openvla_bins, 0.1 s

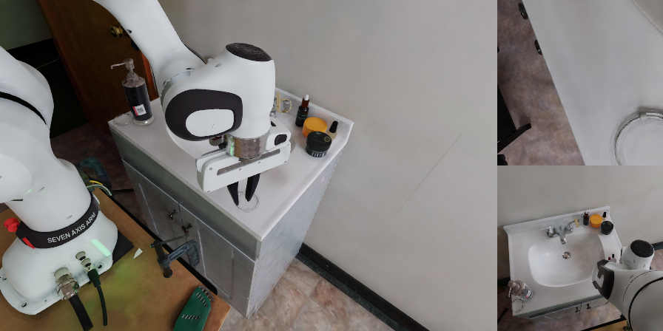R -16 74 609, -5 72 69, 86 -32 39, 24. Camera 534, 6 -69 -72

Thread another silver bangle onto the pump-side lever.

127 129 131 129 128 128 71
